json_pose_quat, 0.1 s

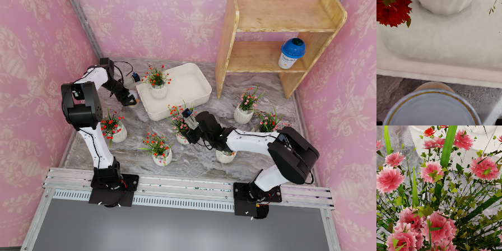R 245 13 99, 49 62 -61, 80 -60 3, 63. L 417 316 67, 24 -35 -91, -80 -60 2, 90. Camera -193 -15 902, 49 2 -87, 7 -100 1
{"right": {"position": [0.245, 0.013, 0.099], "rotation": [0.186, -0.800, -0.405, -0.402], "gripper": 0.063}, "left": {"position": [0.417, 0.316, 0.067], "rotation": [0.108, 0.874, -0.435, 0.189], "gripper": 0.090}}

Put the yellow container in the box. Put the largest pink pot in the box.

{"right": {"position": [0.255, 0.026, 0.110], "rotation": [0.194, -0.790, -0.401, -0.422]}, "left": {"position": [0.418, 0.316, 0.052], "rotation": [0.100, 0.880, -0.428, 0.181]}}
